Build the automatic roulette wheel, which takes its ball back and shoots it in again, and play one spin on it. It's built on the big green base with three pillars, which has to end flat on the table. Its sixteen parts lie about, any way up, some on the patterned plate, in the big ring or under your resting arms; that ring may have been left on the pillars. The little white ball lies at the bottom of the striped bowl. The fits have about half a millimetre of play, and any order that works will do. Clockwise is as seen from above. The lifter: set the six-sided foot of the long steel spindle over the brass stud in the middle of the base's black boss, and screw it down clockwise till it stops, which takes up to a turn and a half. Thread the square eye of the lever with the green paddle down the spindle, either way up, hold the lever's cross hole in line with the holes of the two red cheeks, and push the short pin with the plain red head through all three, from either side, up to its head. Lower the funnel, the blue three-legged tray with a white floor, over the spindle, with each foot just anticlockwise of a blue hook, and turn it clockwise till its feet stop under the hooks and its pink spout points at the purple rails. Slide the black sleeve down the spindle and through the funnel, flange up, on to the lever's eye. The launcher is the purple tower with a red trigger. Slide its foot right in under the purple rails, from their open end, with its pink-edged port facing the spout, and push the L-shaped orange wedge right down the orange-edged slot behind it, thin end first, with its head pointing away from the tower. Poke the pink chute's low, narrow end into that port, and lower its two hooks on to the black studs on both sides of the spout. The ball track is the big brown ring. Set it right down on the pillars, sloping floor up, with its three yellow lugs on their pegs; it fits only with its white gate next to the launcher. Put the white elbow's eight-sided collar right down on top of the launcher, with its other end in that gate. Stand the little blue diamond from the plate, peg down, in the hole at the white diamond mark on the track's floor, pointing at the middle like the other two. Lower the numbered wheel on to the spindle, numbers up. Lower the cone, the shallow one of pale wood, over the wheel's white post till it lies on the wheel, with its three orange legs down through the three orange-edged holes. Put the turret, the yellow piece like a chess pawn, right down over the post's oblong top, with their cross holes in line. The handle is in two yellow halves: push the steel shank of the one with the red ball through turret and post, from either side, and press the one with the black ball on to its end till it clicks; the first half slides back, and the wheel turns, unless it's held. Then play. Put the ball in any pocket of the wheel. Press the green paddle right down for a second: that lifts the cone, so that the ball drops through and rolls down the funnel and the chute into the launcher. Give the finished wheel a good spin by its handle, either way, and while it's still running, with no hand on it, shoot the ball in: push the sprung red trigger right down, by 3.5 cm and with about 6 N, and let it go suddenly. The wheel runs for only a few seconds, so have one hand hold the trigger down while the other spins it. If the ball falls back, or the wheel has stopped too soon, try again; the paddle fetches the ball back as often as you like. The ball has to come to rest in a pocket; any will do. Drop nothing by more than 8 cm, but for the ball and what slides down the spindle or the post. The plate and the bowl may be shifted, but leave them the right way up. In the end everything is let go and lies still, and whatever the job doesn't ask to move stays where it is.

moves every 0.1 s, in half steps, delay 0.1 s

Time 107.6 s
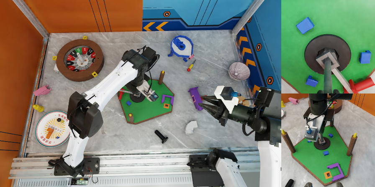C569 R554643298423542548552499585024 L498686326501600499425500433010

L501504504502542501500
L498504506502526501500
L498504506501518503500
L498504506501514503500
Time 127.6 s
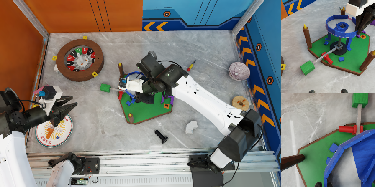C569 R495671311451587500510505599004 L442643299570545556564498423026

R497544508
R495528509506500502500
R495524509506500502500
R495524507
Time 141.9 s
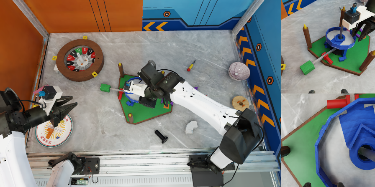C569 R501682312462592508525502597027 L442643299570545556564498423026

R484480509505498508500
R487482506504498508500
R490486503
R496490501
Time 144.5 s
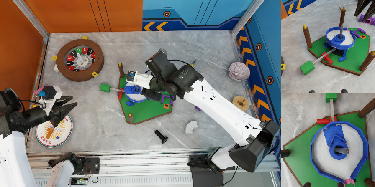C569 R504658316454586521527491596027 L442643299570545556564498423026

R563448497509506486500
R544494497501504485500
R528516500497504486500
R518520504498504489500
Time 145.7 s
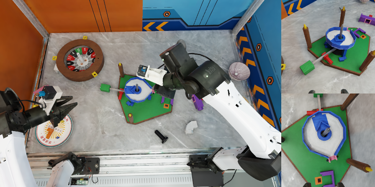C569 R514647315459587529529482594027 L442643299570545556564498423026

R497508503
R497504501
hold
hold
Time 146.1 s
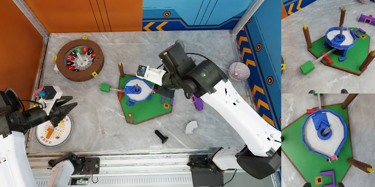C569 R513648316460587528529483594027 L442643299570545556564498423026

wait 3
R494508500498496495500
R487522500496490488500
R475550497493476474500
R467576492491464461500
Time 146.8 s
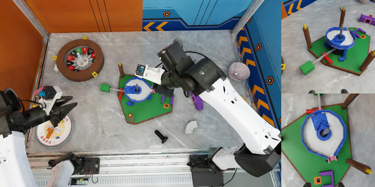C569 R513649317461588527526483595027 L442643299570545556564498423026

R460594481488452451500
R461600473488446447500
R473596469485444448500
R481590463485444448500
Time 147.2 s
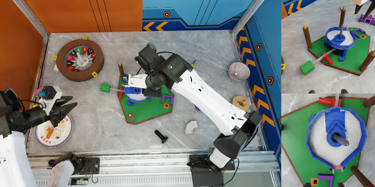C569 R504663316477596514501486599027 L442643299570545556564498423026

R495570466488454457500
R503554467490462464500
R511530474492476476500
R513512481495486485500
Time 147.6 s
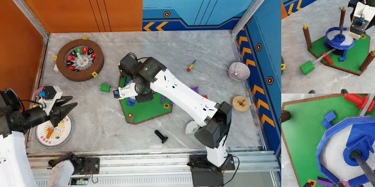C569 R500674313493600506477493597027 L442643299570545556564498423026

R514506484495492490500
R512506485495496490500
R512508485495496492500
R510508484496496492500
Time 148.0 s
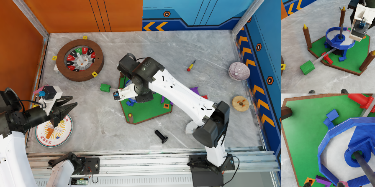C569 R501674313495600505473493596027 L442643299570545556564498423026

R509510486496498492500
R507510488496498494500
R505510491496500494500
R506510496
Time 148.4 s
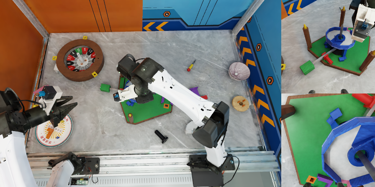C569 R501674312496600505472494596027 L442643299570545556564498423026

R503508497
R503506499
hold
hold
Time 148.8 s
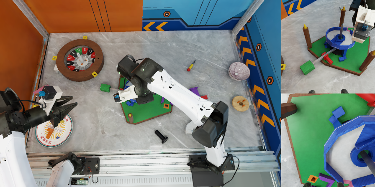C569 R502675312498600504472496596027 L442643299570545556564498423026

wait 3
R497504501
R497510503
R495520502
R493528502
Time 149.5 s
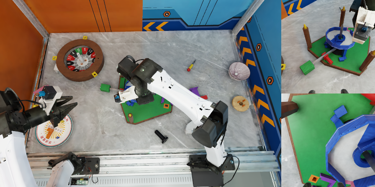C569 R502676311499600503472497596027 L442643299570545556564498423026

R490532505501500504500
R487532506502500505500
R486526508504500508500
R486520508504500508500
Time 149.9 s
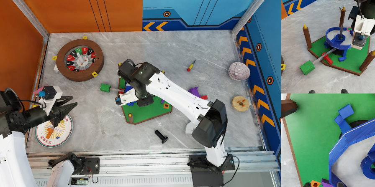C569 R503682311501600501472499596027 L442643299570545556564498423026

R485514507505500508500
R484508509505500508500
R486506508505500508500
R486504508504500508500
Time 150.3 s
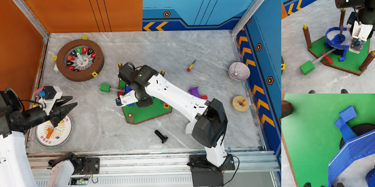C569 R502687311501600501472499596027 L442643299570545556564498423026

R489506507504500508500
R489500507504500508500
R490498503502500505500
R492498504
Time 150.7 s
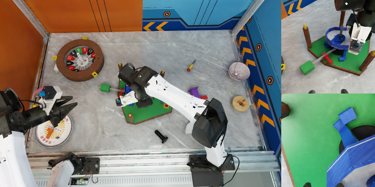C569 R502688311500600502472498596027 L442643299570545556564498423026

R492496504
R492498504
R492496504
R492498504
R492498504
R492496504
R492496504502500505473
R492496504502500505473
R493498502501500504491
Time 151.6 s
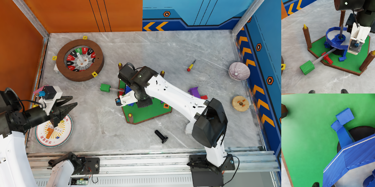C569 R502688312499600503472497596006 L442643299570545556564498423026

R494498498
R497498497
R497498497
R497498497
R497498497
R497498497
R497498497
R497498497
R497498497
R497498497
R497498497
R497496497
R498492499
R498494499
R498494499
R494492498499506504497
R492494497499514504497
R491494497499518504497
R489494496499520502497
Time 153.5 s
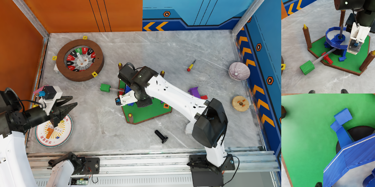C569 R501688312499600503474496596003 L442643299570545556564498423026

R488494498499520502497
R485494499499522502497
R487494500499518502497
R489494500499514502497
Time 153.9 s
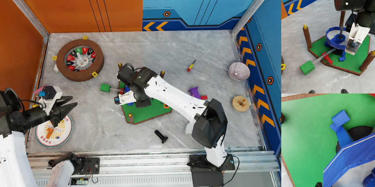C569 R500688311499600504480496598003 L442643299570545556564498423026

R491494501499510502497
R491494501499508502497
R491494501499508502497
R493494502
